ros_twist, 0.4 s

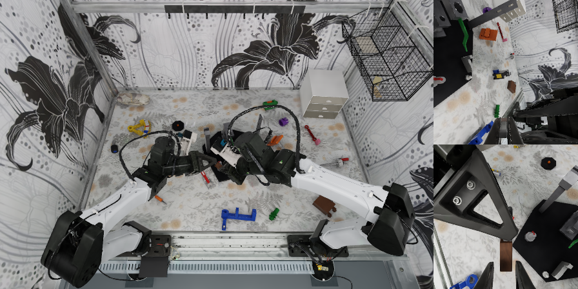R 216 17 194, 32 60 -73, 86 -50 -4, 25. L 240 61 187, 29 -89 -34, -19 -40 89, 5. Camera -125 39 903, 52 1 -86, 0 -100 -1

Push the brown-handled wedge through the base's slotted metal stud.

right_twist: {linear: {x: -0.009, y: -0.014, z: 0.022}, angular: {x: 0.02, y: 0.00, z: 0.01}}
right_gripper: {position: 0.025}
left_twist: {linear: {x: 0.000, y: 0.000, z: 0.000}, angular: {x: 0.00, y: 0.00, z: 0.00}}
left_gripper: {position: 0.000}
